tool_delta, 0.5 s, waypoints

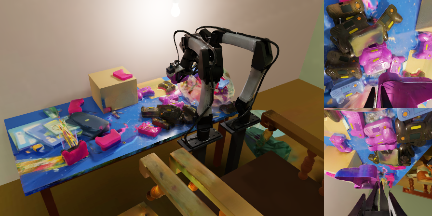R 168 615 1305, -58 81 -9, 47 24 -85, 31. L 87 653 1266, -34 94 4, -61 -25 75, 6. Camera 864, 0 55 84, 100 0 0

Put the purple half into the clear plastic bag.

R498501536505487500501 L501500500500501500494
